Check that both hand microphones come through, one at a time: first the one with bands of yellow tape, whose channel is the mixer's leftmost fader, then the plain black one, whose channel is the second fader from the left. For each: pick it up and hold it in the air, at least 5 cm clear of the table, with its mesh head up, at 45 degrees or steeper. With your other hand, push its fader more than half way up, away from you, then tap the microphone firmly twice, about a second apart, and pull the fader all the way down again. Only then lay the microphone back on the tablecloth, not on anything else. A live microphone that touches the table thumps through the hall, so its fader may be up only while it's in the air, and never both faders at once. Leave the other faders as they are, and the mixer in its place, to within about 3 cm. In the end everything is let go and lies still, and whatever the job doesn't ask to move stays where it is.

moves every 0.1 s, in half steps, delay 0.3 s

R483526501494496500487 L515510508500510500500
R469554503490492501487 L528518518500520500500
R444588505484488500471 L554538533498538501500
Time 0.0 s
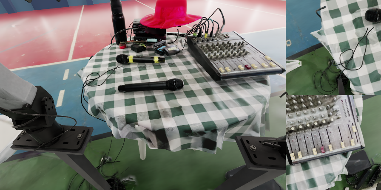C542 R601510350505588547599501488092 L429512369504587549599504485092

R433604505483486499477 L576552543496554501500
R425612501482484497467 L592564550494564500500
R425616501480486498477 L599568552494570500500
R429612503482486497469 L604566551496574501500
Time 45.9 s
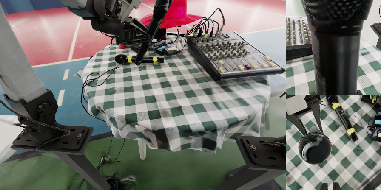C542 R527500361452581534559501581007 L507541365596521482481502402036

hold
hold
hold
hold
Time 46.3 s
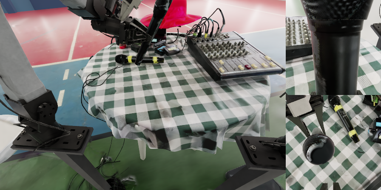C542 R527500361451581533558501582007 L507541365596521482481502402036

hold
R477524504
R454550508
R442594510
R450614506497506497500
R480576498499508496500
R492556481490504495500 L507490489499506493490
R515506474485500495500 L510484481498510488490
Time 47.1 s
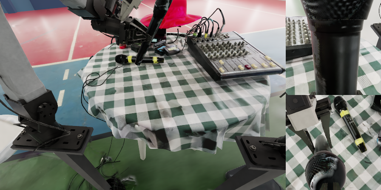C542 R517509364449579534556501583007 L506542366596523483482502402036

R535462470485498495500 L510484481497510490490
R540436479490498498500 L506488479494510492490
R535416501504498505500 L501500492
R515470511507500505500 L497508503
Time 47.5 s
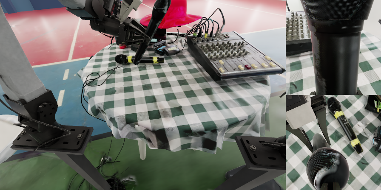C542 R518511362452581535558500581007 L506542367596523485484505401036

R489526518 L498510507501496504490
R466588516 L498510507501496504490
R458612507 L498510507501496504490
R475574492 L498510507501496504490
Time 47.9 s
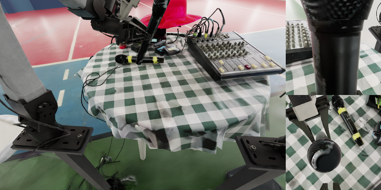C542 R521502361450580533557502582007 L507539365596519480479502402036

R478558477489498496500 L505496496
R500508469482494497500 L508492491502506496490
R520460465483492499500 L508488491500506494490
R526432472488492502500 L508488491500506494490
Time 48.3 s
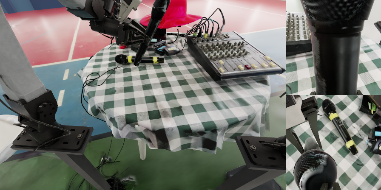C542 R519511366452578541560495580007 L505542367596523485484501401036

R530410495504496507500 L503492497
R558450503503508503500
R580492508497518500500
R609540504488532492500 L500500503
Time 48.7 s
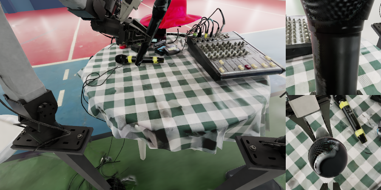C542 R521505359453583531557502582007 L506541365596521482481502402036

R631560496484540490500 L500500503
R629578500485550489500
R621596510486556486500
R613614512480558483500
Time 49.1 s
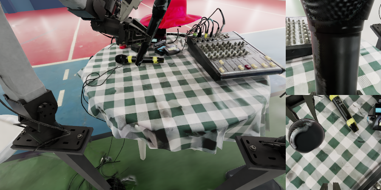C542 R533506360458585531565505575007 L506541365596521481481502402036

R614622513479562481500
R615622515479564481500
R618620512482564482500
R611618510484560482500
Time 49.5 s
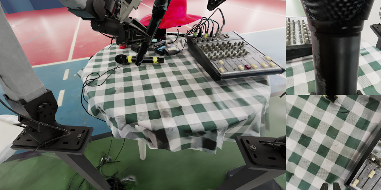C542 R549523362471591530583508556007 L506541365596521481481502402036

R604622508482556482500
R580624508484544485500
R565626508486534486500
R544606499488522489500
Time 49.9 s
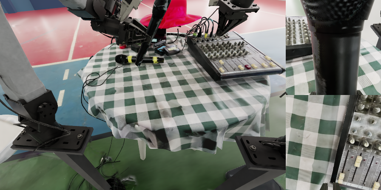C542 R564542365486595526596507528007 L506541365596521482481502402036

R534584497492516491500
R526550494496512493500
R525530492496510493500
R525518492498508494500
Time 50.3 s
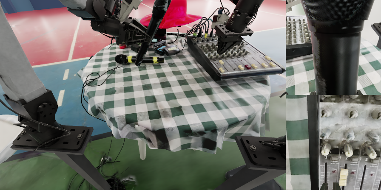C542 R570559368493597522599504515007 L506541365596521482481502402036

R523516493498508494500
R523516493498506494500
R522516495498506494500
R519512494498506494500
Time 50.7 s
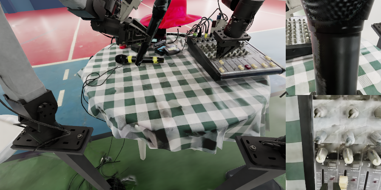C542 R570562368493598521599504513007 L506541365596521482481502402036

R512508495
R506504498
hold
hold
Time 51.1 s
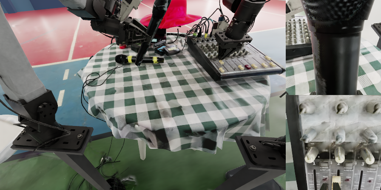C542 R572564368496598520599502511007 L506541365596521482481502402036

hold
hold
R500506500
R498510501
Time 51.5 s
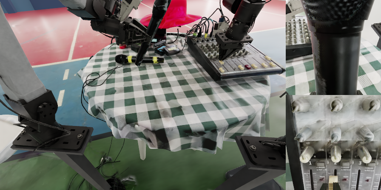C542 R573564368497598520600501510007 L506541365596521482481502402036

R500514500
R500520497
R499526490
R500532482
R505538456492500499500
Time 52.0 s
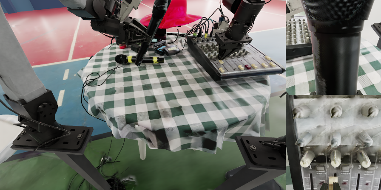C542 R572564369497597523600501510007 L506541365596521482481502402036

R505542435489500499500
R508544417486500499500
R508544414483500499500
R508544417482500500500
